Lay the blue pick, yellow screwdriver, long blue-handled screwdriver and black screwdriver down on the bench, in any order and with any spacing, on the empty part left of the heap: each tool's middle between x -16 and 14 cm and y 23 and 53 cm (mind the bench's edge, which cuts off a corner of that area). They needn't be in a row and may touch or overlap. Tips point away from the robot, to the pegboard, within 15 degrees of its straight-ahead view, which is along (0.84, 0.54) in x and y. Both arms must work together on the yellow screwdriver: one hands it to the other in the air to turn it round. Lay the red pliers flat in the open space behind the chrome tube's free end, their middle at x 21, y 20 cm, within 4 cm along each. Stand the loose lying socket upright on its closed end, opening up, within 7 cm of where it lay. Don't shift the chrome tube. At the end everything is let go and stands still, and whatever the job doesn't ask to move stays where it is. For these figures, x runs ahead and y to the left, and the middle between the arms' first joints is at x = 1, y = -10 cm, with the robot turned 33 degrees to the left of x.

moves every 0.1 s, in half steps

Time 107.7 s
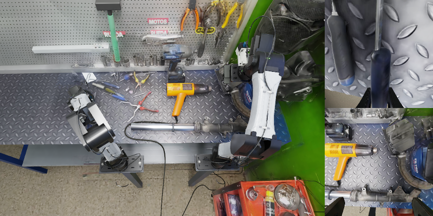C562 R576659372498589546600500504092 L408728347481598501598519504023

L502532502500502494490
L504534502499502492490
L504536504499502492490
L504538502497500492490
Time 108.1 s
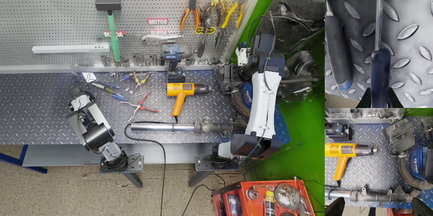C562 R576659372498589546600500504092 L407730347481598502598519503023

L504538502497500492490
L504534502497500492490
L506526502499500492490
L504522504499500492490
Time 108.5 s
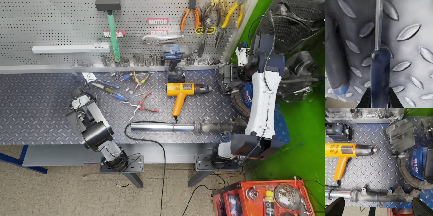C562 R576659372498589546600500504092 L408732346481598501598519503023

L504520504499500492490
L504520506499500492490
L502520506499500492490
L502514504502500494490
